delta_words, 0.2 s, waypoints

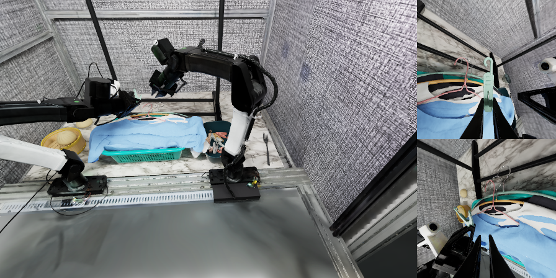R -218 403 737, -60 73 32, 77 64 -1, 12. L -298 438 726, 46 36 81, 69 -72 -8, 12. Camera 669, 0 66 75, 100 0 0

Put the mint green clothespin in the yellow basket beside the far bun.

R right 80 down 20 near 10 tipnear 13 cw 21 tipright 3 open 19 L left 80 down 10 near 20 tipnear 8 cw 8 tipleft 13 close 12
